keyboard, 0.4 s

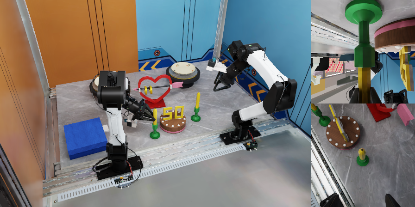R 291 698 1067, -57 81 13, 23 0 97, 60. L -12 808 955, 84 52 -15, 18 -1 98, 15. Camera 920, 0 60 80, 100 0 0

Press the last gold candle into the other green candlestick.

R> x1 L> x15
